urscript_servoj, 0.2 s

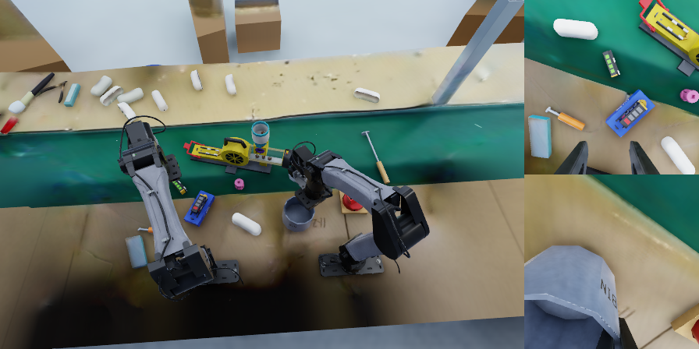R joints 29 80 53 -63 1 -2, 190 -119 70, 0 0 -100, 52 -85 0, 4. L joints 20 69 78 -77 1 1, 235 317 231, 35 12 -93, 33 -94 0, 36. Camera -193 49 982, 48 -1 -88, -6 -100 -2
servoj([0.5118, 1.3920, 0.9266, -1.0944, 0.0127, -0.0368]) # right
rq_move(243) # right
servoj([0.3522, 1.2029, 1.3677, -1.3439, 0.0177, 0.0127]) # left
rq_move(155) # left

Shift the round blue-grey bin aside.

servoj([0.5001, 1.3821, 0.8934, -1.0705, 0.0166, -0.0244]) # right
rq_move(255) # right
rq_move(154) # left
